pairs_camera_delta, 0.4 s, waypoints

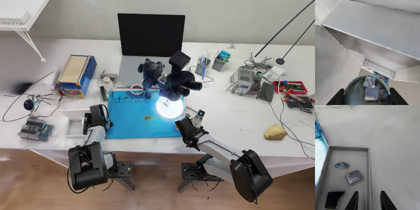R 210 110 944, 36 -23 91, 87 43 -23, 33. L -392 99 933, -72 1 70, -7 99 -9, 64. Camera 928, 1 -52 -85

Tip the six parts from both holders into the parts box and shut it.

R: position x=+2 y=+0 z=-1 rotation rx=+0.5 ry=+0.3 rz=-0.1 grip=+1 | L: position x=+1 y=-6 z=-12 rotation rx=+0.8 ry=-10.2 rz=+4.0 grip=-11
